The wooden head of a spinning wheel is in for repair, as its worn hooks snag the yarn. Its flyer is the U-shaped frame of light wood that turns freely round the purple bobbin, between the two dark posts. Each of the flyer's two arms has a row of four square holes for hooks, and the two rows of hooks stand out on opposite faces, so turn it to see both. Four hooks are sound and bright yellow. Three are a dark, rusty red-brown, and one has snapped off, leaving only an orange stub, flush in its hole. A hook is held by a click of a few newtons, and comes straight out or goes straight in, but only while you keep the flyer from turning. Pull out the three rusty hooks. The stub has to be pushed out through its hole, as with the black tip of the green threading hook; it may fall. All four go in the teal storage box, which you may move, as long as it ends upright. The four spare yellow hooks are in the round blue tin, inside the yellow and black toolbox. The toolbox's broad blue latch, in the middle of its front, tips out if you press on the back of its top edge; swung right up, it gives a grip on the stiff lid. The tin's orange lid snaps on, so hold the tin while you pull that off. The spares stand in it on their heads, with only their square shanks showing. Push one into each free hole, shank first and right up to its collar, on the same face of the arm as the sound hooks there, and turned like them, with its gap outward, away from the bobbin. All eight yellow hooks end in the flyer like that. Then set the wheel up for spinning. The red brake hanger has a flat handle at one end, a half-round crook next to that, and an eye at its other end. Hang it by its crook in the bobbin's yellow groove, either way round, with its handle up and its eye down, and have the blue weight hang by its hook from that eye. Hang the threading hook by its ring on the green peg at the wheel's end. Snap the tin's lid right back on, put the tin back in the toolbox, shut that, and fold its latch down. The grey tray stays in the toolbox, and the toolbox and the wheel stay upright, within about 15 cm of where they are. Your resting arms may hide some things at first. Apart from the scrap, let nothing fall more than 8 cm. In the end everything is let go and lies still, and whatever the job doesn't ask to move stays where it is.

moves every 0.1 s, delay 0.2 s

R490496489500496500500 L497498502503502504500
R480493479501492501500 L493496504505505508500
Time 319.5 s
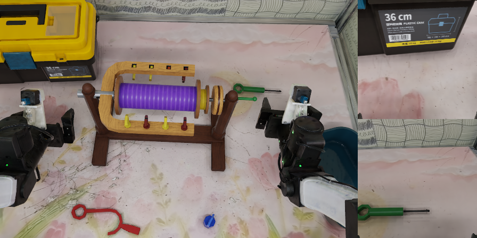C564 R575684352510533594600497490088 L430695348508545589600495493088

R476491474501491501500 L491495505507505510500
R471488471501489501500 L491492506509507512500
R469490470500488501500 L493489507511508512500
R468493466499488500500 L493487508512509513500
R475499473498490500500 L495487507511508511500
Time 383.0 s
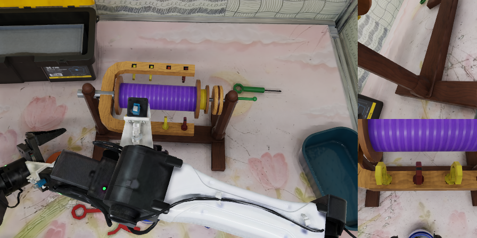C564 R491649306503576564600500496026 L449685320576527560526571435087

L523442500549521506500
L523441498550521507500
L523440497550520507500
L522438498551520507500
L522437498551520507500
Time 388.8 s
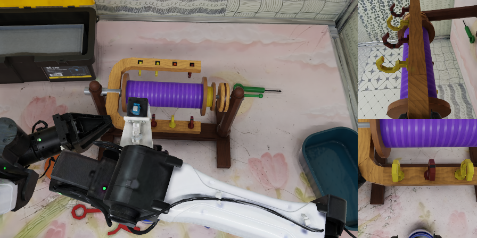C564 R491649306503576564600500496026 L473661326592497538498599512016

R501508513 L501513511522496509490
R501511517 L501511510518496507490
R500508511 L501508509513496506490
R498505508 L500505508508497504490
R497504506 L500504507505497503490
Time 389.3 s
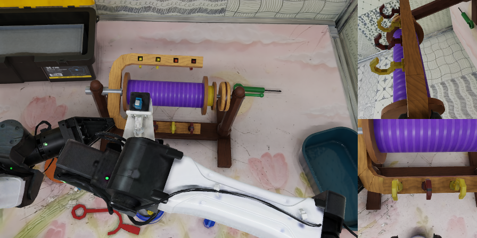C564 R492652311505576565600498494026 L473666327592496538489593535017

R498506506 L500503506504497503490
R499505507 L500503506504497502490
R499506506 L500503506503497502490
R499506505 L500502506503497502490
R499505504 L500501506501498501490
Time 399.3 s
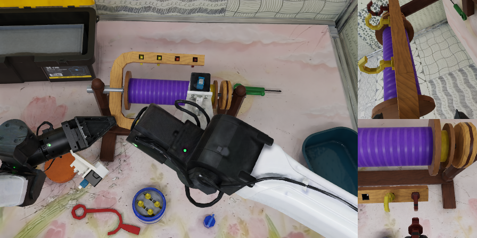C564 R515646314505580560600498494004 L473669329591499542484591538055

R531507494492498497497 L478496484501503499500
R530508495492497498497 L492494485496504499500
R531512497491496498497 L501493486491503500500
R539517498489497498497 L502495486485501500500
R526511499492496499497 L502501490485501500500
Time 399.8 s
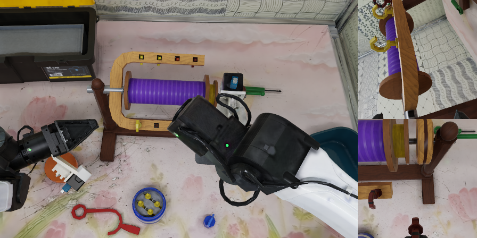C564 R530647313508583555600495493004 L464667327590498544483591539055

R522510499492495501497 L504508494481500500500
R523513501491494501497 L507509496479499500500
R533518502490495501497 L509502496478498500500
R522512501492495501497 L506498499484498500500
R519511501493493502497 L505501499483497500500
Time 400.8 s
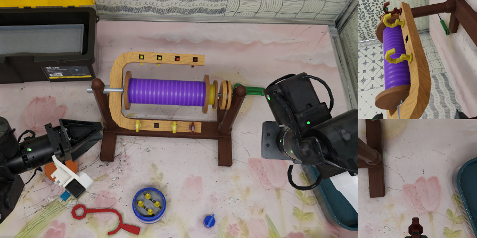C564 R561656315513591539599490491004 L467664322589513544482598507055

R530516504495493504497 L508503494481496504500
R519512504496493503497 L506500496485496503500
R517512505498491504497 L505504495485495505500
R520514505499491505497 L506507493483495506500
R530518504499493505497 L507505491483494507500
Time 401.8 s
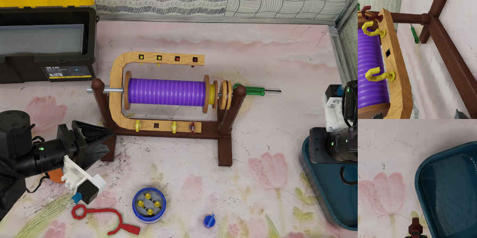C564 R585666315509594532600492495004 L472668317582539542471592472055

R516511510505490505497 L502505493489494508500
R520514511506490506497 L503507491488493510500
R529521508505492507497 L506507488487494511500
R520517508504493506497 L503505492490494508500
R514520510505491505497 L501508493489493510500
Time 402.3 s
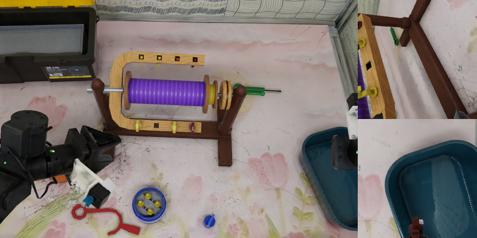C564 R598672314507594535600494496004 L475670313575553539463583459055

R514525511506491505497 L503511490487492512500
R515529509505493506497 L506509489487493512500
R511535509505494505497 L505511488486492514500
R504538511506494504497 L504514487484491516500
R500529511506495504497 L502512489487492513500
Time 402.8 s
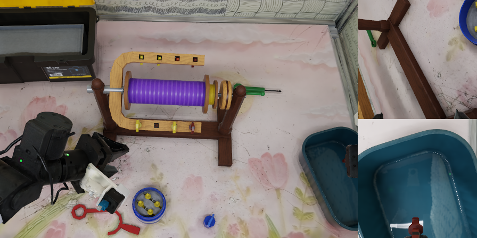C564 R607682313503593535600497499004 L478673308566567534454571446055

R500531512505496503497 L502512487487491515500
R501533513506497503497 L502512485486491517500
R499528511505497503497 L503508488489493513500
R498516510504498504497 L502510487489492516500
R500502512506498503497 L501512484489491519500
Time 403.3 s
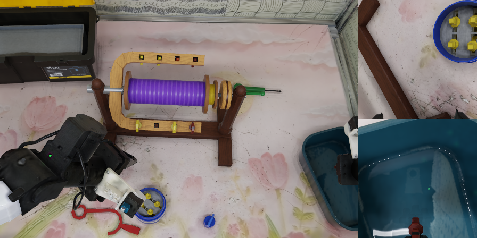C564 R608696313502593536600498502004 L482678303550583525446552433055

R499500510505498503497 L506512482489492523500
R496501507504498504497 L504513482490491525500
R495502505503498505497 L500512483493492527500
R495502504502498505497 L498509484496493527500
R496503502501499504497 L494506488498494522500
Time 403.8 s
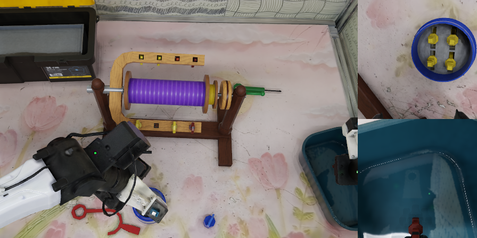C564 R609698315502592539600497502004 L486682298527595515440529425055

R498501501 L492504490500495521500
L491503492501497520500
L495502492502498520500
L494502493502499515500
L493502493502499515500
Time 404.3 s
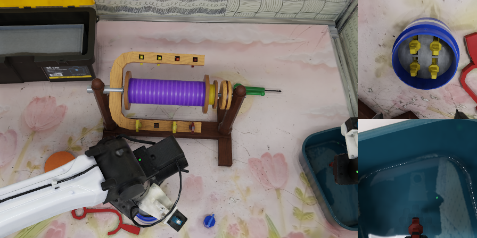C564 R607699316498591540600501503004 L489684294502599514438512423055

L493501493502499517500
L497501492502499518500
L496501493501499515500
L491500495501499511500
L489498497501499507500
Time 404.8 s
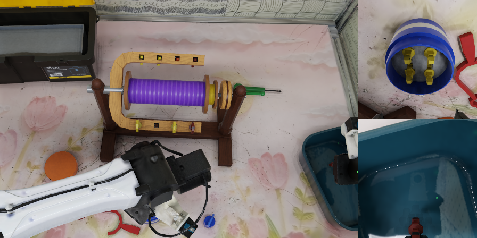C564 R607699316498591541600501503004 L490686292487598516436504423055

L491497498501500505500
L493497498500500504500
L494498497500500504500
L495498498500500503500
L498499498
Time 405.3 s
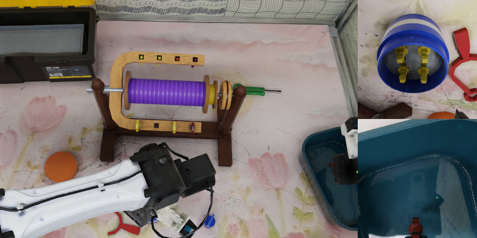C564 R607699316498591541600501503004 L489686292481597516437501423055

hold
hold
hold
hold
hold
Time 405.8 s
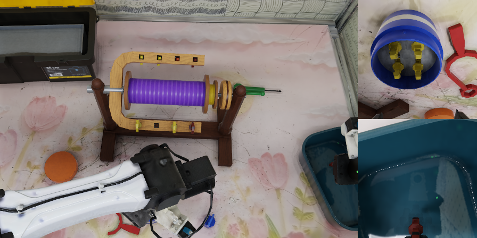C564 R607699316498591541600501503004 L488685291479597516437499423055

L500511500500499501460
L500518501501499501460
L500519501501499501477
L500521500
L501520501
L501519500
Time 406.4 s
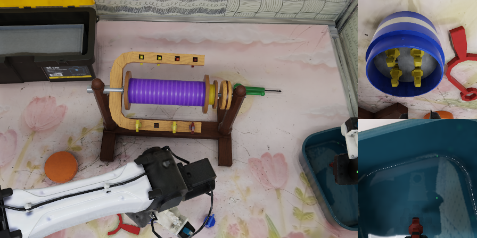C564 R607699316498591540600501503004 L488689291478596516437498422015

L501518500
L501516501
L501515501
L500515500
L500515500
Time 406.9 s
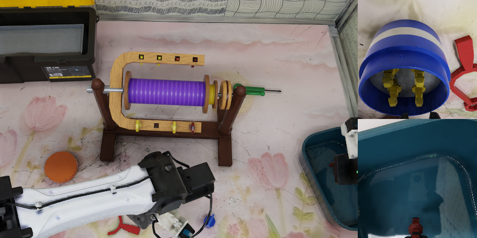C564 R607699316498591540600501503004 L488694291478596516437499422015

L499513500
L499510500
L499507500
L498506500
L498506500
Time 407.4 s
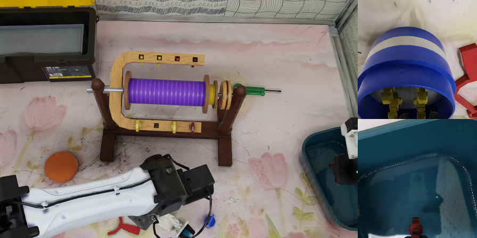C564 R607699316498592540600501503004 L488696291478596517437499422015

L498506500
L498504500
L499502500
hold
hold
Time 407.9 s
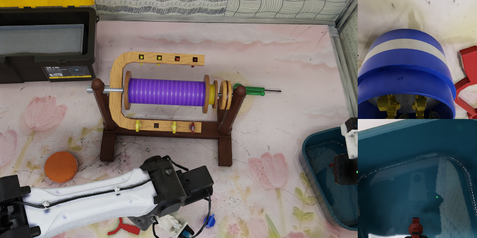C564 R607699316498592540600501503004 L488698291478596517437499422015

hold
hold
R500500500500500500527 L499500501500500500485
R500500500500500500527 L500500501500500500485
R500500500500500500519 L500500500500500500495
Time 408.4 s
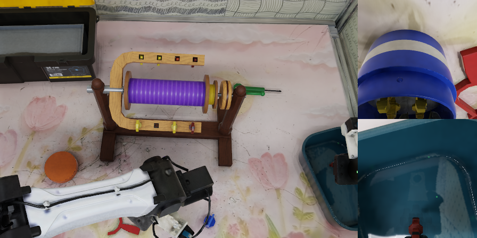C564 R607699316498592540600501503008 L488698291478596517437499422010

L500500500500500500495
L500500500500500500495
hold
R500481500 L500490500
R499463500 L500481500
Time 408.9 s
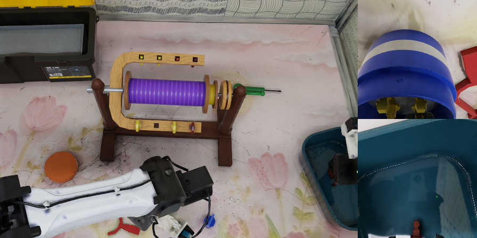C564 R607699316498591540600501503030 L488698291478596517437499422006

R486449500505496501500 L500462500
R471445497509492504500 L500446501
R455458493511488508500 L498445501498499494495
R448470494512485510500 L494452501496499490495
R452482497510486510500 L490463499495499489495
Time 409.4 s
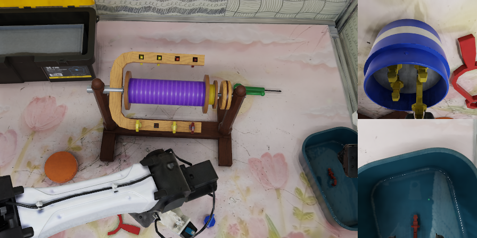C564 R606683317499589546600499505030 L489690292478596517437500422006

R451486498511485510500 L493471500493500486495
R450488498512485511500 L497477500491501482495
R454489497511486510500 L499482499491501482495
R454485498513486509500 L501484499491501480495
R452484499514485510500 L504484500491502478495
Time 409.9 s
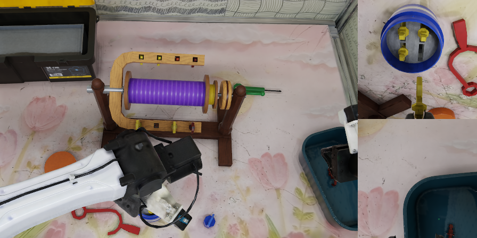C564 R591674316484580557598505521030 L486679294491599512440504420006

R456487499513487509500 L506485499492502479495
R456484500514487510500 L506482500492502477495
R455482501515487510500 L508481500492503475495
R460483502514488509500 L508482500493502477495
R458483501515487510500 L508480500493503476495
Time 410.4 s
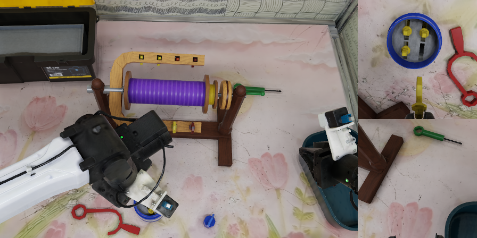C564 R576668315468569565592508537030 L483676295510599502443508418006

R457483500516487510500 L509479500492503474495
R462486500514488509500 L508481500493503477495
R461485498515488509500 L509478500493503475495
R460485498517487510500 L510476499493503473495
R465489498514489509500 L509478499494503476495
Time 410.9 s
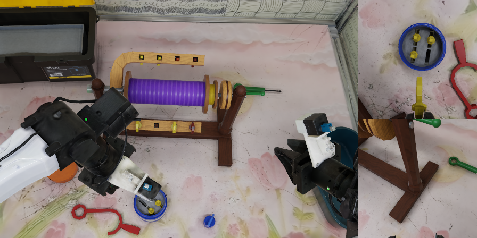C564 R561662314452555569584508553030 L482673297532595494448512415006

R464489496515489509500 L508476500495503474495
R462486495518488510500 L509474500494503472495
R468490495515490508500 L508476499495503475495
R469490495516490509500 L508473500495503474495
R466489494518490509500 L508471499495504472495
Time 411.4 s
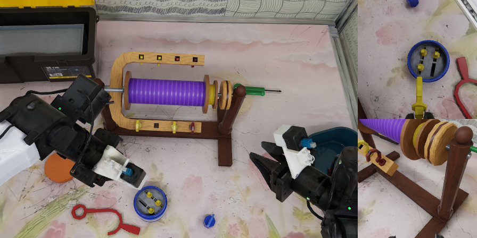C564 R546661310436538566573506568030 L481669299552584486453515413006

R471492494516492507500 L507474499496503475495
R470490493517492508500 L506473500496503474495
R470488493520492510500 L507471500495503472495
R475491494517494509500 L506473500496502475495
R472489492519493510500 L505474501495502475495
